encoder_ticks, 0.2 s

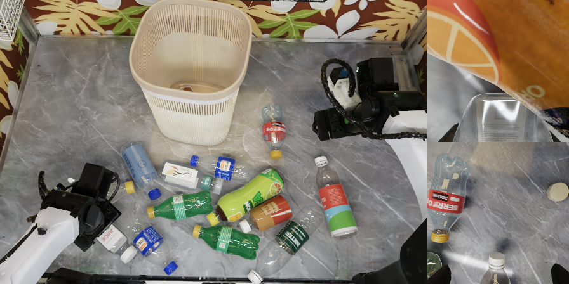R joints 4 95 80 -54 -8 -10, 381 -257 151, 34 14 -93, 25 -97 -6, 85. L joints -13 66 29 -49 -9 -62, 163 296 23, 10 14 -99, 77 -63 -1, 68. Camera -20 20 912, 42 0 -91, 2 -100 1
2094,3129,2955,1435,1960,1938,85,1905,2796,2378,1490,1950,1341,68

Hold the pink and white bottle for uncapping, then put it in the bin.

2143,2965,2803,1579,1851,2176,85,1906,2798,2377,1492,1950,1347,61
